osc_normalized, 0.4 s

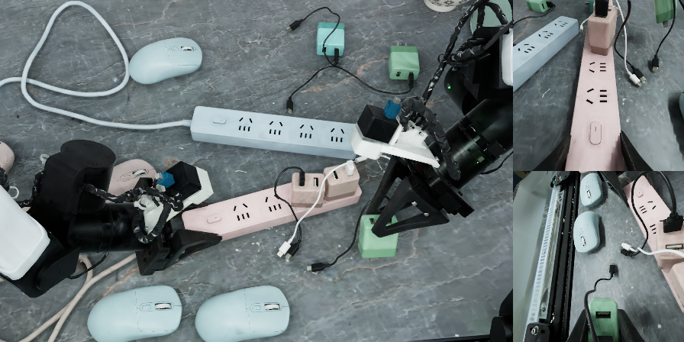R 170 -179 91, -32 72 -62, 88 -1 -47, 25. L 214 24 20, 18 -86 -48, -98 -21 0, 44. Camera -119 -12 724, 50 -4 -87, -9 -100 0

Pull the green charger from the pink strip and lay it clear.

[-0.078, -0.289, -0.176, -0.041, 0.261, -0.195, 1.00, 0.000, 0.000, 0.000, 0.000, 0.000, 0.000, 1.00]
